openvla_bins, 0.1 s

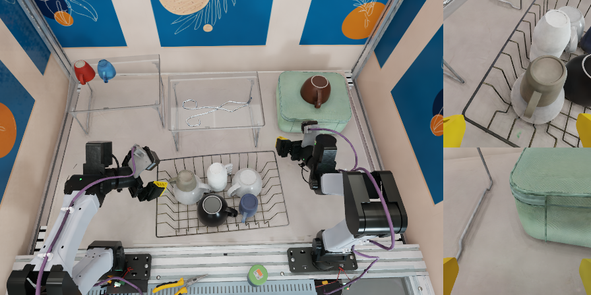R 246 -32 1032, -28 -55 79, 96 -11 26, 93. L -189 73 884, 70 -6 71, 51 74 -44, 86. Camera 964, 0 -49 -87

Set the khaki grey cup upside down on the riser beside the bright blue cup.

128 128 128 128 128 128 255 131 130 133 126 125 127 238
